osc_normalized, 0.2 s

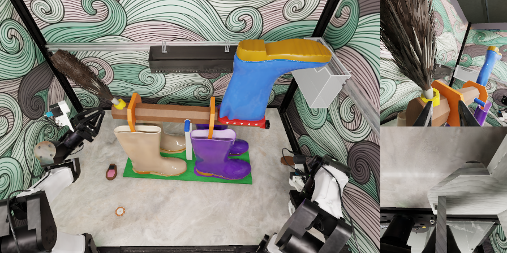R 128 -428 108, -18 3 -98, 1 -100 -3, 8. L 369 249 376, 63 -68 37, -77 -56 29, 33. Camera -127 -56 888, 64 1 -77, 0 -100 -1

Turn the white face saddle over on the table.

[0.024, 0.112, 0.028, 0.085, -0.049, 0.072, 1.00, -0.103, -0.120, 0.024, 0.015, -0.016, -0.067, 0.28]
